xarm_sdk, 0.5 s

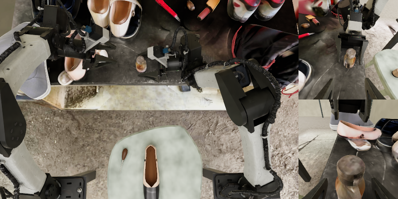R 412 22 526, 1 99 -16, 100 -1 1, 69. L 416 111 608, 2 -90 -43, -99 -6 9, 49. Camera 110 4 1251, 24 -1 -97, -2 -100 1
right.set_servo_cartesian([411.9, 22.4, 525.9, 175.0, -80.7, 94.5])
right.set_gripper_position(627)
left.set_servo_cartesian([415.9, 111.3, 608.3, 168.1, -64.1, -75.6])
left.set_gripper_position(445)

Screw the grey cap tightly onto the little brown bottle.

right.set_servo_cartesian([415.2, 12.1, 572.2, 166.0, -79.0, 102.8])
right.set_gripper_position(631)
left.set_servo_cartesian([413.6, 110.8, 638.1, 175.2, -67.2, -83.1])
left.set_gripper_position(454)
